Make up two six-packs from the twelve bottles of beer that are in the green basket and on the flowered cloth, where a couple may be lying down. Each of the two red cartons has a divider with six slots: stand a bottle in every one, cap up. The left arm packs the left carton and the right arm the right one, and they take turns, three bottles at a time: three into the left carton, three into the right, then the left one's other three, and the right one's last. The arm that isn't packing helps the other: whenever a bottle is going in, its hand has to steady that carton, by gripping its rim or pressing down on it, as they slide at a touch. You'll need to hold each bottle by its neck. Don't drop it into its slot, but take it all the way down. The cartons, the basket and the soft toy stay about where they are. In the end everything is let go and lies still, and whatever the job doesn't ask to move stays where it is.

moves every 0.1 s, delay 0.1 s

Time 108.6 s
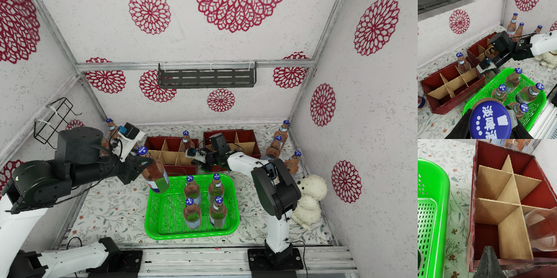C548 R479690380419555522509474596000 L457618337556555562574501433038

R504511496496501497500 L505495506502500498490
R504511495496501497500 L502495503
R504511495496501497500 L501496502
R504511495496501497500 L501496502
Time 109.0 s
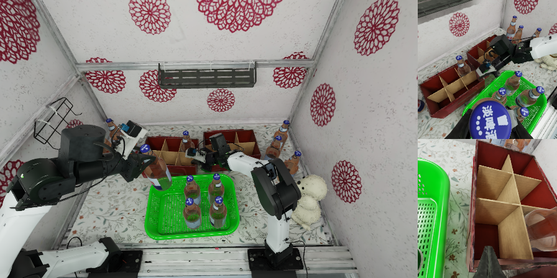C548 R479690380419555522509474596000 L458618338557554562574501432038

R504511495496501497500 L502494517502497498490
R504511496496501497500 L503493532503494498490
R504511496496501497500 L503492531504495498490
R504511495496501497500 L501490535505494498490
R504511496496501497500 L498489537505493497490
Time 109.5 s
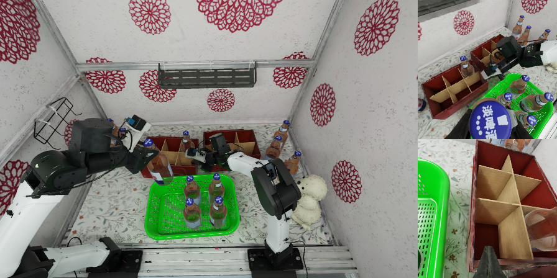C548 R479690380419555522509474596000 L458620346553556564577500436038

R504511496496501497500 L496489540504492498490
R504511496496501497500 L497491544504492498490
R504511496496501497500 L498492545504492498490
R504511496496501497500 L497493541504493498490
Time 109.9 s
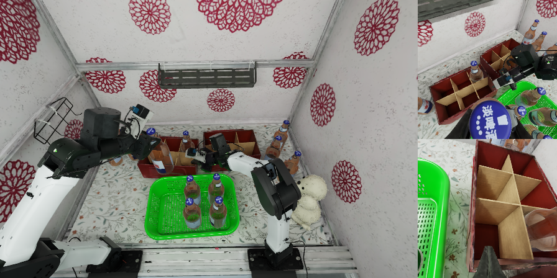C548 R479690380419555522509474596000 L457621359547556568582500443038

R504511496496501497500 L496493541504493498490
R504511495496501497500 L495493542504493499490
R504511495496501497500 L495492540504493499490
R504511496496501497500 L495494541504493499490
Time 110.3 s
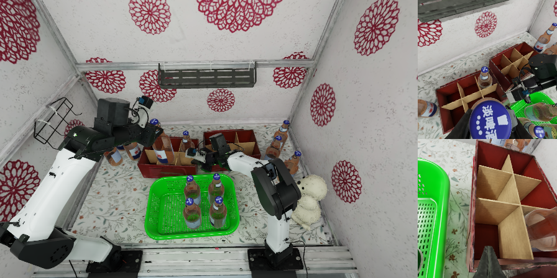C548 R479690380419555522509474596000 L456624373541557571586500450038

R504511495496501497500 L495496541504493499490
R504511496496501497500 L494496539503493499490
R504511496496501497500 L494498540503492499490
R504511496496501497500 L493499540502492500490
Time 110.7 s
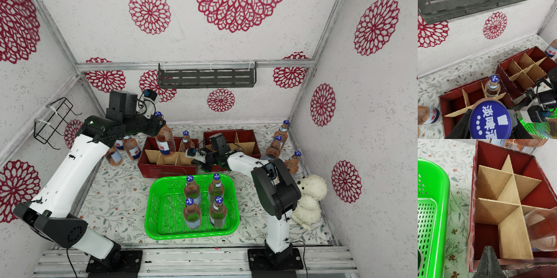C548 R479690380419555522509474596000 L455627387537558572589500455038

R504511496496501497500 L493500537502492500490
R504511495496501497500 L492500537502492500490
R504511496496501497500 L492501537501492499490
R504511496496501497500 L492500535501492499490
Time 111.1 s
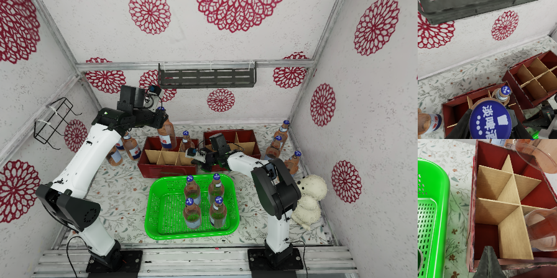C548 R479690380419555522509474596000 L455632400532560573591501460038

R504511496496501497500 L493496523502493499490
R504511495496501497500 L493497516502494499490
R504511495496501497500 L494496512501495499490
R504511496496501497500 L495495513502495499490
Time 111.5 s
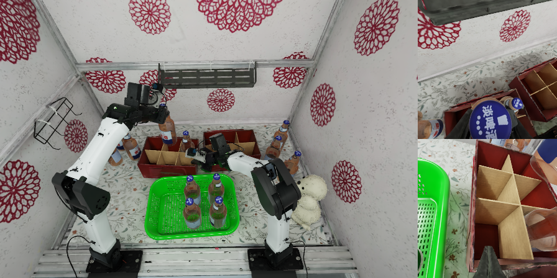C548 R479690380419555522509474596000 L454636409528561574593501464038

R504511496496501497500 L495495513502496499490
R504511495496501497500 L495495507501496499490
R504511495496501497500 L495495502502496499490
R504511496496501497500 L495494500503497498490
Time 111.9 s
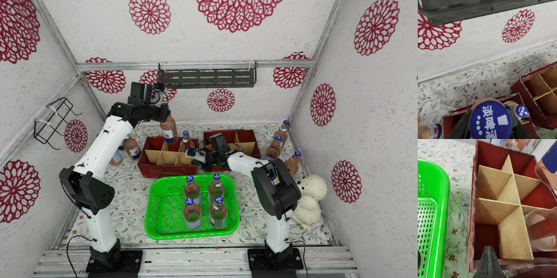C548 R479690380419555522509474596000 L454639414527561574594501465038

R504511496496501497500 L495494498504497498490
R504511495496501497500 L495497496502497499490
R504511495496500497500 L493496492501497499490
R504511496496501497500 L493492490501497499490
